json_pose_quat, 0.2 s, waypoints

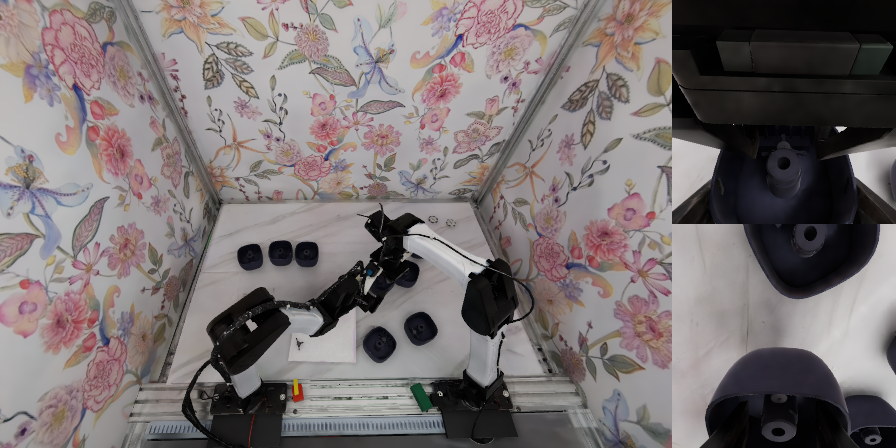R 313 -85 124, 3 3 -100, -78 -63 -4, 46. L 291 -56 117, 60 -71 -36, -77 -64 -1, 83. Camera -126 75 910, 64 -1 -77, -2 -100 0
{"right": {"position": [0.313, -0.085, 0.124], "rotation": [0.021, -0.902, 0.431, -0.005], "gripper": 0.046}, "left": {"position": [0.291, -0.056, 0.117], "rotation": [0.236, 0.747, -0.351, 0.512], "gripper": 0.083}}

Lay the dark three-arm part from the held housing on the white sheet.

{"right": {"position": [0.313, -0.082, 0.123], "rotation": [0.020, -0.903, 0.428, -0.003]}, "left": {"rotation": [0.236, 0.747, -0.351, 0.513], "gripper": 0.072}}
